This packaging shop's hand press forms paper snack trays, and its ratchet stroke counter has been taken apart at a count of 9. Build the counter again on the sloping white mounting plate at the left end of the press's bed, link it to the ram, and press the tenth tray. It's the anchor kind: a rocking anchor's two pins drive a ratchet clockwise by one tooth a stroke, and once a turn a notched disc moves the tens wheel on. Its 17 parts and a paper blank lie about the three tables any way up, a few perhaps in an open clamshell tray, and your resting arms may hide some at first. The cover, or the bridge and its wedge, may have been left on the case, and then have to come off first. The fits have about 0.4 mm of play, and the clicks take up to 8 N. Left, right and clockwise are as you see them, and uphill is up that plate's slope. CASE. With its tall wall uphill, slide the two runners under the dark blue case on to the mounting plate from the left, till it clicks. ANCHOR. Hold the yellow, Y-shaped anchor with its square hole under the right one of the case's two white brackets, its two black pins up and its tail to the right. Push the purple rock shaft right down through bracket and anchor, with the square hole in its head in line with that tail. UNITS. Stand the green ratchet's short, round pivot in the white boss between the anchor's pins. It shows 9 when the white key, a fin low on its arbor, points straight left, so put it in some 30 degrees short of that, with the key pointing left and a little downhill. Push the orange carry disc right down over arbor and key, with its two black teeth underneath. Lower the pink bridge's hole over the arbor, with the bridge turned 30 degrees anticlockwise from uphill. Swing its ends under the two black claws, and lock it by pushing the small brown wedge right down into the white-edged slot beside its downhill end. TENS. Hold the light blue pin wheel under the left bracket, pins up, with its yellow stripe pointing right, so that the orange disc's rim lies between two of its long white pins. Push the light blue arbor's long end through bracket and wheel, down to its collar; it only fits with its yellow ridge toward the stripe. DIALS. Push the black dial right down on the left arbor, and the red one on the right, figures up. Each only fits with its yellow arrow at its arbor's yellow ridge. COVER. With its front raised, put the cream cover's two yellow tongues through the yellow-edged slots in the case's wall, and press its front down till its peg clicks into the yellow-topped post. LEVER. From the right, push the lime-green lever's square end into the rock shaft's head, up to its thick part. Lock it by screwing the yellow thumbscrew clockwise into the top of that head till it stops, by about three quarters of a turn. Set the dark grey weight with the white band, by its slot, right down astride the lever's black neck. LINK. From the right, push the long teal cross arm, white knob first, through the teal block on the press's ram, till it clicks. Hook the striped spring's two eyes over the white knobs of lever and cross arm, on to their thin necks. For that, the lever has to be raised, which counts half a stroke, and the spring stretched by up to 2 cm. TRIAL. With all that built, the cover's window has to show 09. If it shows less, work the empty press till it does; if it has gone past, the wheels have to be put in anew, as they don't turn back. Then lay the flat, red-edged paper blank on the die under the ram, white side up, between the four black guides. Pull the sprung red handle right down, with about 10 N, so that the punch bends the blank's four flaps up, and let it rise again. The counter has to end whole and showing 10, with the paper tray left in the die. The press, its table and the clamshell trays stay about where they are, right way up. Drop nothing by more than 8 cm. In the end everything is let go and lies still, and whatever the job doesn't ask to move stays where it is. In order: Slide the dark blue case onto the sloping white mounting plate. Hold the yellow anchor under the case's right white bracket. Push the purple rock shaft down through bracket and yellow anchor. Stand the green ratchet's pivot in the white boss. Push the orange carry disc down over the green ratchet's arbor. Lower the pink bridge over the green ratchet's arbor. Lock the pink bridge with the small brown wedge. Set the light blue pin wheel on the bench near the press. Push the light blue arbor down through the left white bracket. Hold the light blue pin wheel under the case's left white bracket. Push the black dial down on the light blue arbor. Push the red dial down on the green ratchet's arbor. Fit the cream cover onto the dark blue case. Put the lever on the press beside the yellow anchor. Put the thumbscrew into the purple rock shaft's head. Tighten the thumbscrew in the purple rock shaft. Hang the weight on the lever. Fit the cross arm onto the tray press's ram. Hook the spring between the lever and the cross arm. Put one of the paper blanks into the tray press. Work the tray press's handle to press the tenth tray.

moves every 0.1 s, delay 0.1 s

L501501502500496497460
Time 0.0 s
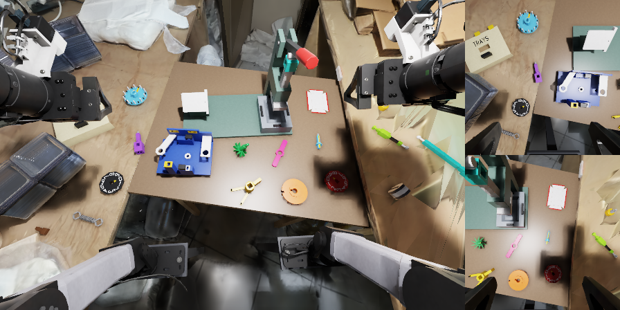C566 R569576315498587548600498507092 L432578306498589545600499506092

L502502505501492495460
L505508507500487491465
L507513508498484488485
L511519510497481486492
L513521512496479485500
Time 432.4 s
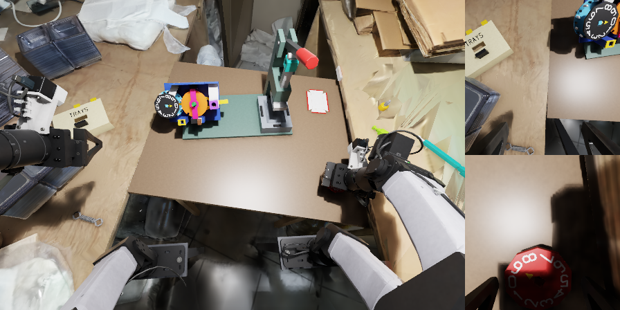C566 R584647292508596525596499472088 L422596298505584553600499492077

R499503499
hold
hold
hold
R500500500500500500460
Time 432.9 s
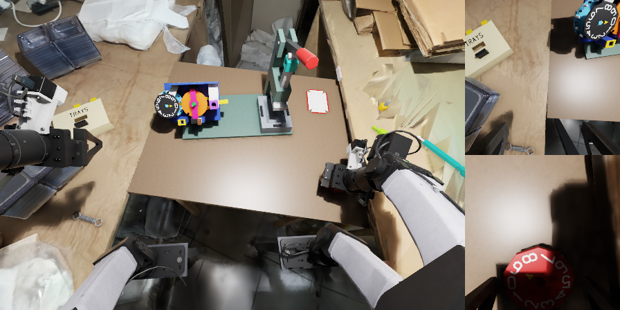C566 R584648292507597524596500472088 L422596298505584553600499492077

R501500500500500500460
R501500500500500500460
R501500500500500500460
R501499500500500500460
R501499500500500500460
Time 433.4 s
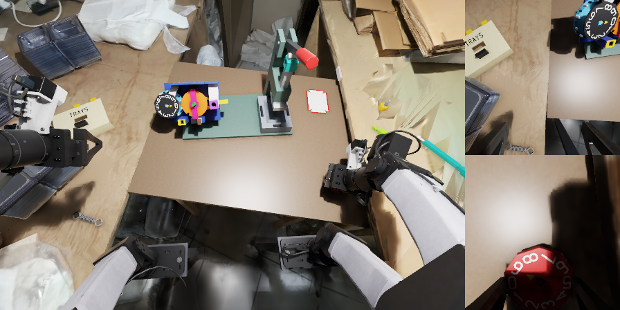C566 R584648292507597524596500472068 L422596298505584553600499492077

R498498496498500501490
R495496491496500503490
R494487490496500503490
R495477491496500502490
R499471499499500501490
R504468508504500498490
R503477506504500498490
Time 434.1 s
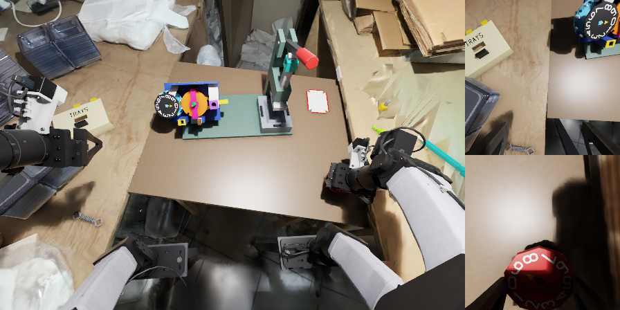C566 R583644291506597522596500472068 L422596298505584553600499492077

R501485501
R499490499
R500490499
R500490500
R500490500
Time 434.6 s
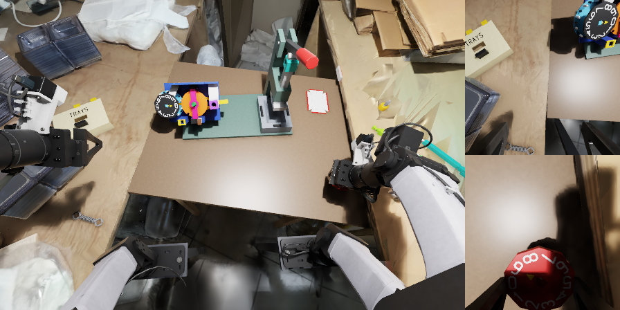C566 R584641292507597524596499472068 L422596298505584553600499492077

R500491501
R500494501
R500497500
hold
hold
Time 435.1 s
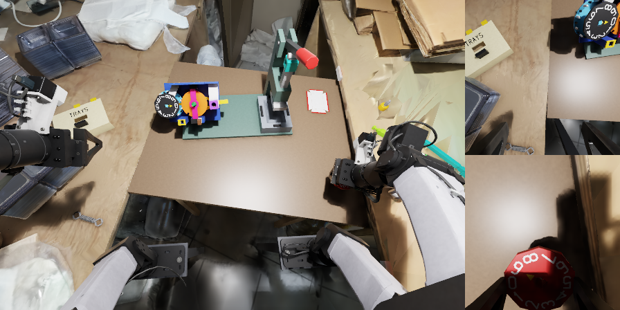C566 R584639292508597524596499473068 L422596298505584553600499492077

hold
hold
R494500490498499502490
R487500479495499504490
R483497466495498503490
R481498457494498502490
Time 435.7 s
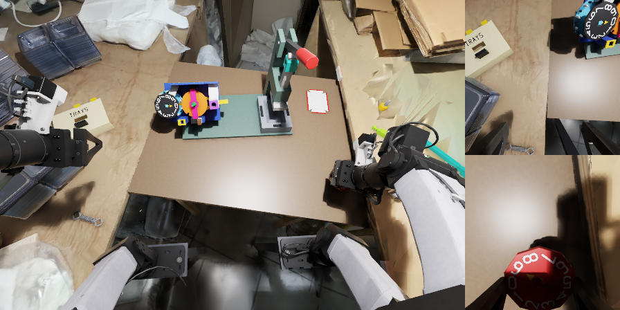C566 R583638290507597524596499473068 L422596298505584553600499492077

R482499462496495499490
R482504469497492497490
R488503491499487494490
R495500511501484490490
R496497526502481489490
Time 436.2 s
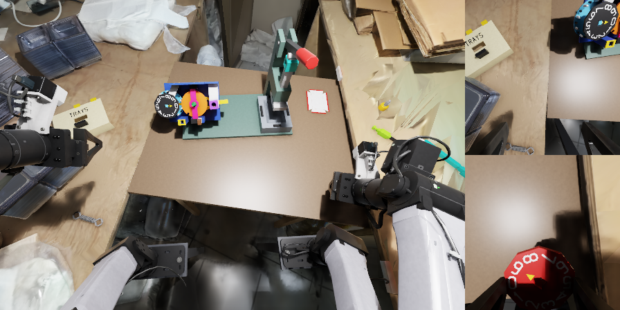C566 R578631283511595530598495482068 L422596298505584553600499492077

R498492536504480487490
R498486544507480486490
R496481550509480486490
R492480551511480486490
R488481550511480487490
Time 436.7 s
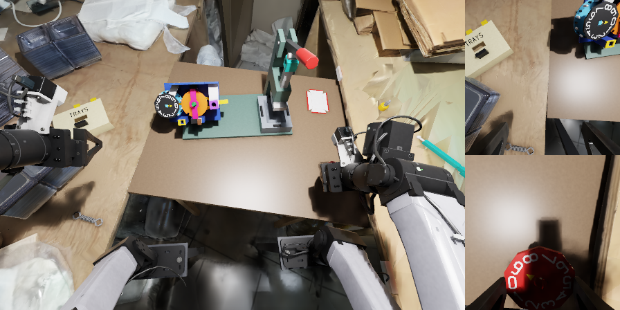C566 R572628293511593535598484511068 L422596298505584553600499492077

R493487538509487490490
R490486538510488490490
R486485540510487490490
R486486537510488492490
R483485538511488492490
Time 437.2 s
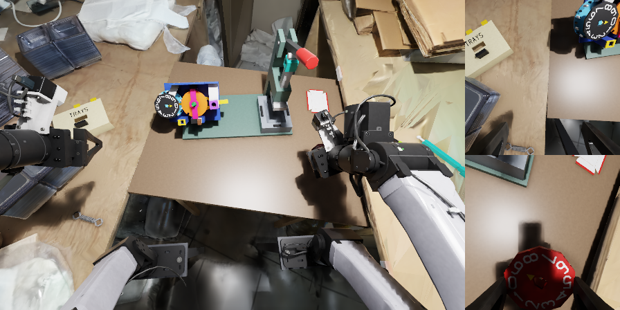C566 R565624304510590543591474532068 L422596298505584553600499492077

R479484538511487492490
R478485536510488492490
R475485536511488493490
R473484536512488493490
R473486533512489494490
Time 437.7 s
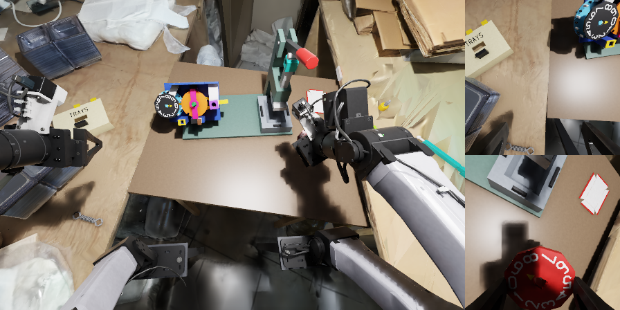C566 R555620313507586551582466547068 L422596298505585553600499492077

R469485533512488494490
R467484532513488494490
R469485530512489495490
R466485529512490496490
R463485528512490496490
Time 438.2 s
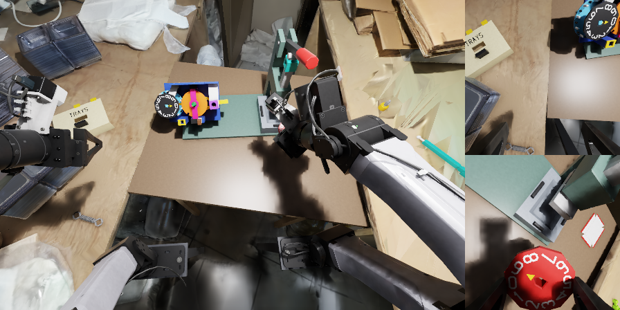C566 R542617320501581558569457559068 L422596298505585553600499492077

R466486525512491497490
R464486523512491498490
R463486522512491498490
R467487521511493498490
R464487519512492499490
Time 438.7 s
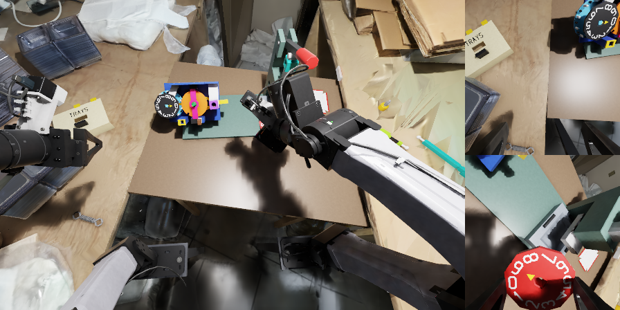C566 R528614323494578563557451566068 L422596298505585553600499492077

R461486518512492499490
R468488516511494500490
R465487515511493500490
R463487514512493500490
R455487512512491500490
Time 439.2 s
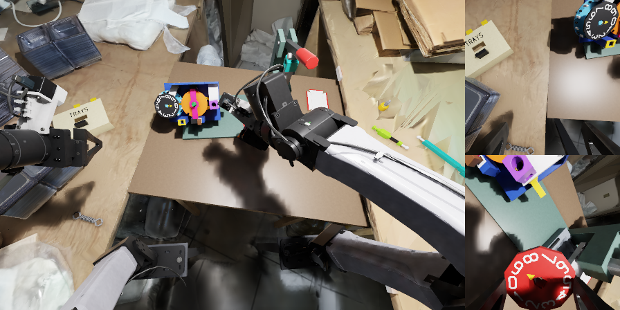C566 R516611324487574566547445569068 L422596298505585553600499492077

R452487510512491501490
R455487509512492501490
R457486508512493502490
R458487507511493502490
R459488505511494502490
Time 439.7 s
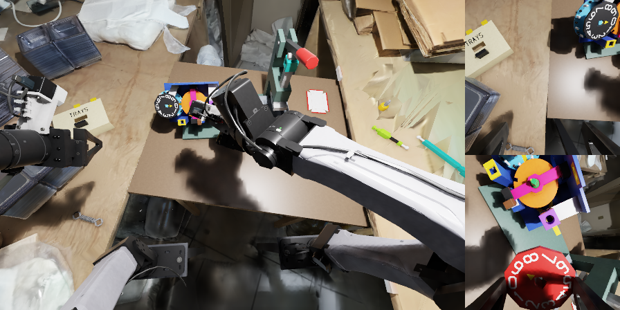C566 R500609322478569569535440572068 L422596298505585553600499492077

R461489507510495503490
R463491509509496503490
R466493515507498504490
R467494518506498504490
R469496522505499504490
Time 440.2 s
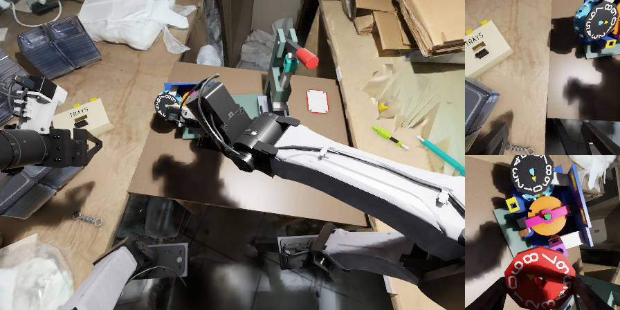C566 R488608322472567569528437572068 L422596298505585553600499492077

R470498524505500504490
R472499524505500504490
R473500523505501504490
R476501523504501504490
R476501523504501505490
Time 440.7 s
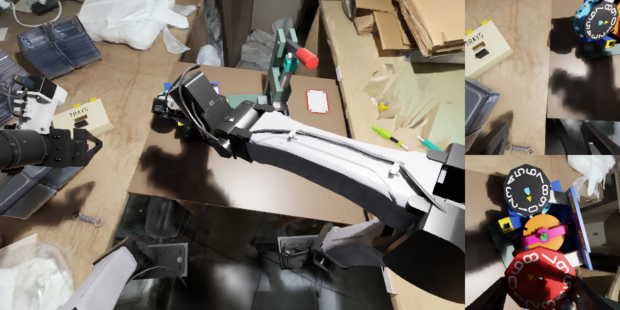C566 R480608328472566569527436572068 L422596298505585553600499492077

R479502522505501505490
R481503521505500505490
R484505520504500504490
R486504520504500505490
R488502518504501505490
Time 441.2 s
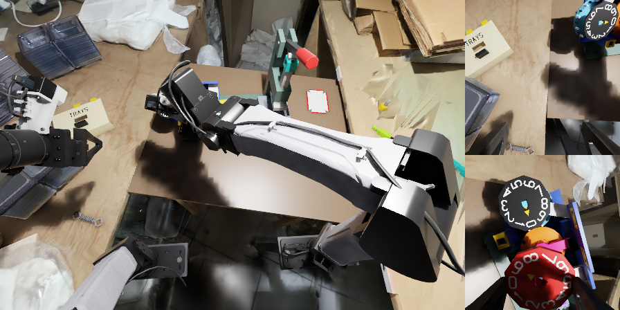C566 R476610332471566570526436572068 L422596298505585553600499492077

R490503517504501505490
R490504516504501505490
R491504516504501504490
R492505515503501504490
R492505514503501504490
